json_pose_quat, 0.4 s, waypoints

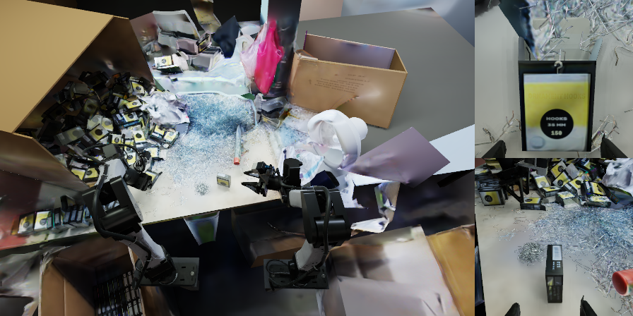R 330 -44 112, 25 94 -22, 96 -26 -2, 41. L 343 382 42, 25 -10 -96, -37 -93 0, 68. Camera -92 -6 978, 51 0 -86, 2 -100 1
{"right": {"position": [0.330, -0.044, 0.112], "rotation": [0.386, -0.624, -0.468, -0.493], "gripper": 0.041}, "left": {"position": [0.343, 0.382, 0.042], "rotation": [0.026, 0.973, -0.186, 0.136], "gripper": 0.068}}

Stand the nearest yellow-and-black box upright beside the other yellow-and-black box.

{"right": {"position": [0.294, -0.037, 0.153], "rotation": [0.481, -0.684, -0.360, -0.414], "gripper": 0.042}, "left": {"position": [0.345, 0.379, 0.023], "rotation": [0.026, 0.974, -0.185, 0.130], "gripper": 0.059}}
